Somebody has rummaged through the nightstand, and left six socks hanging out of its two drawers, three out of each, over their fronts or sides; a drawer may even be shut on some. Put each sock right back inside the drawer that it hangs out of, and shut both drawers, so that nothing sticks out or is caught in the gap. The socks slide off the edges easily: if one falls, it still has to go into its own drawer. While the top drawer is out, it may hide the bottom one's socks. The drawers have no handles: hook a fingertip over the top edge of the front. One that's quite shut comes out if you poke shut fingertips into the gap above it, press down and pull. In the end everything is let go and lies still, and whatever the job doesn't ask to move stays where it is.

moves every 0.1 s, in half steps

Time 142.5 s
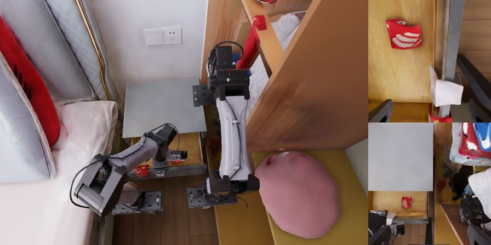C562 R522650353493590544599502512092 L473726319504600502508502400091

L480514460493500505500
L480516462491500505500
L478514462491498505500
L480514462493498505500
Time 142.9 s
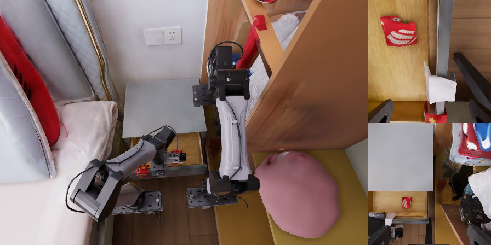C562 R522650353493590544599502512092 L472726316504600502508502400091

L480514464493498505500
L483516470491498505500
L486516476491498505500
L488516479491498505500
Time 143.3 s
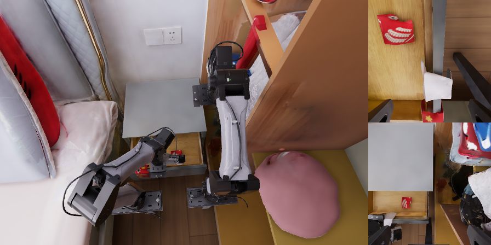C562 R522650353493590544599502512092 L471726315504600502508502400091

L488516479491498505500
L488516479491498505500
L490514481493498505500
L493510487496498504500
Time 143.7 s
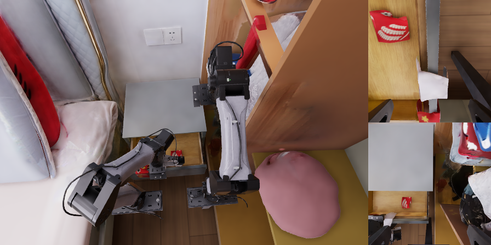C562 R522650353493590544599502512092 L470727313502600500508500400091

L497508492
L498504496
L498504498
hold
